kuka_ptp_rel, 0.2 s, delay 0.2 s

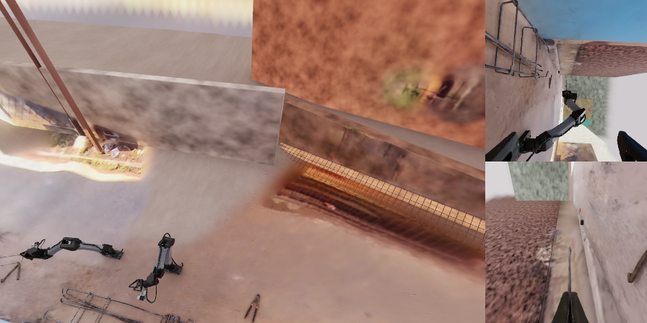R joints -65 136 107 27 16 90, 247 -954 249, 15 -99 -4, -1 4 -100, 4. L joints -1 60 24 32 61 -89, 275 160 255, 47 -88 -3, 6 -1 100, 92. Camera 646 1150 2292, -68 -16 -71, -22 98 0

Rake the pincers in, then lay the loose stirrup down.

R: PTP_REL {A1 0.03, A2 6.78, A3 6.86, A4 -2.00, A5 0.05, A6 -0.04}
R: GRIP(0.0)
L: PTP_REL {A1 0.04, A2 -0.02, A3 0.39, A4 -1.00, A5 0.36, A6 0.57}
L: GRIP(92.8)
